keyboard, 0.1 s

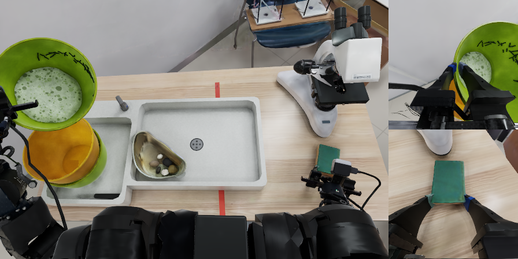R 356 848 237, 24 62 75, 95 0 -30, 55. L -465 414 311, -38 31 87, 92 22 33, 4. Camera 864, -8 90 43, 100 9 0

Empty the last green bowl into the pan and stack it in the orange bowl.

R> x42 L> a7 f9 s5 k1 q2 l2 x4
